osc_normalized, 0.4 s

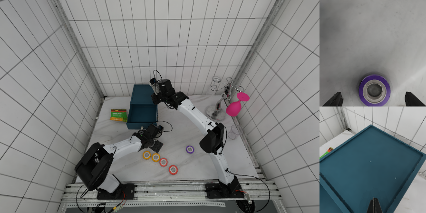R 497 96 272, 66 53 -54, 63 -78 0, 0. L 269 86 54, 36 -27 -89, -61 -79 -1, 79. Camera -107 55 875, 64 0 -76, -1 -100 -1

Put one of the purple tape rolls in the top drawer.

[-0.002, 0.007, 0.001, 0.011, -0.001, 0.000, 1.00, -0.002, -0.001, -0.008, -0.002, -0.006, 0.000, -0.74]
